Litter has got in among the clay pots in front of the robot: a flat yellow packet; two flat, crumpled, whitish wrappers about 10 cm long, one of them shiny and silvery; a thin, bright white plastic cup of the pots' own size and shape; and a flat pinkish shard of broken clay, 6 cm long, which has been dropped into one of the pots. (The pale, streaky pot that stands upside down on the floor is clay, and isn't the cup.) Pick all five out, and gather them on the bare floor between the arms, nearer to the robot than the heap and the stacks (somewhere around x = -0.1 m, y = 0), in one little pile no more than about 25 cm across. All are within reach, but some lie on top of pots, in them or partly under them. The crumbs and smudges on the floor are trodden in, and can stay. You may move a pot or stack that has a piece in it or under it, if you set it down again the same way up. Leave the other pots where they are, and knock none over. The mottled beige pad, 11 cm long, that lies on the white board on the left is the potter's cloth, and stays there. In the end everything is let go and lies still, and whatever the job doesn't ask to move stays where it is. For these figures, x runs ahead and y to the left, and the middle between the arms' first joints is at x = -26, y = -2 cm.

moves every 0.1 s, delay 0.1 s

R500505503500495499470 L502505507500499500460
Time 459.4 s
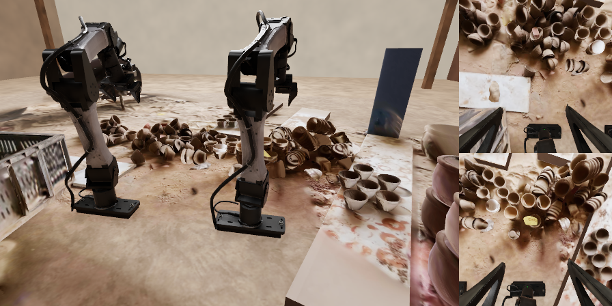C522 R539544471511591541598497480092 L400547491505590544599503484092

R500509506500490499470 L503510514499497500460
R500517512499480498486 L505520528498494500469
R500523516499472498500 L509527537498492500487
R498532521499462497500 L511535546497490500494
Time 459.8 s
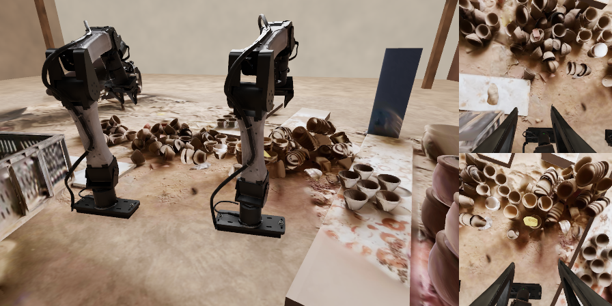C522 R539548473509591541599495489063 L401551497504590543599502486044

R496537524499455497500 L512539551496487500500
R495538525500450496500 L512542555496485500500
R495538526500448496500 L513543557496484500500
R495537525501447496500 L513539559497484500500
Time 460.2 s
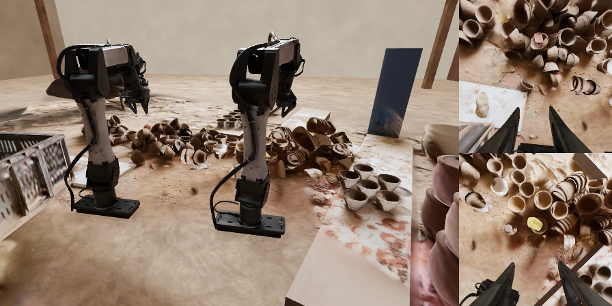C522 R540560480495592538596493529063 L406566513500593537600502496041

R496536526503447496500 L513533562500484500500
R498533528505447496500 L513530565502484500500
R499529530506447496500 L514530565501484500500
R499525529507449496500 L514530561501485500500
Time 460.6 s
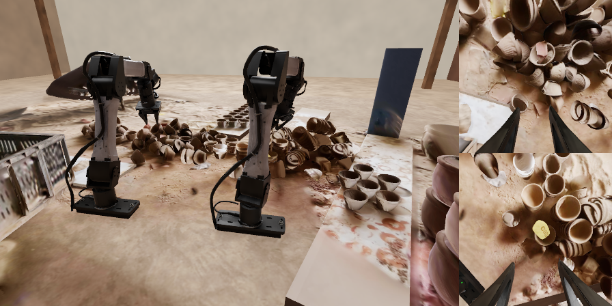C522 R540576486480594527570494571063 L410582532495595531600502509041

R498524526507451497500 L513530555501486501500
R493524522507462498500 L508528541502489501500
R489525520507472499500 L505525533503493501500
R487520515506483500500 L502517523504495501500
